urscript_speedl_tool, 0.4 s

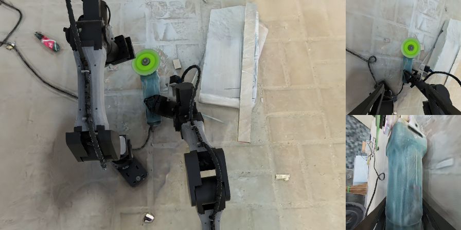R -72 1025 428, -70 55 46, 65 76 8, 58. L -159 799 476, 15 94 32, 95 -23 22, 78. Camera 1064, 0 94 35, 100 0 0

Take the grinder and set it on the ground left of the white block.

speedl(in_tool([0.001, -0.001, -0.030, 0.02, -0.04, -0.01]), a=5) # right
rq_move(34) # right
speedl(in_tool([-0.001, 0.000, 0.002, 0.02, -0.01, 0.00]), a=5) # left
rq_move(40) # left
